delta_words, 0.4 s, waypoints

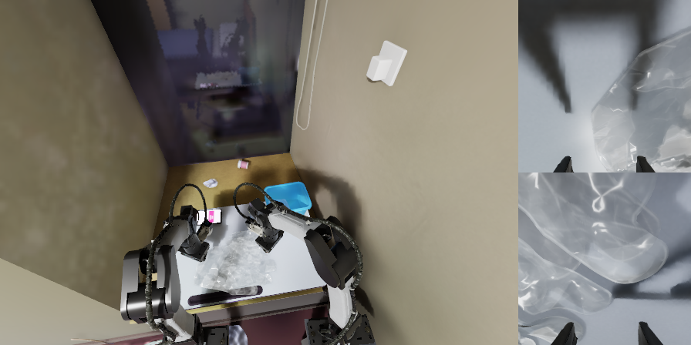R 37 837 350, 0 100 -3, 64 2 77, 45. L -239 839 309, 3 100 -4, 93 -4 -36, 45. Camera 877, 0 75 67, 100 0 0

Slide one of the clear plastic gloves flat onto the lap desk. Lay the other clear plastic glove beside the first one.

R left 1 down 23 away 3 tipaway 1 close 1 L left 2 down 23 away 6 tipaway 1 close 1
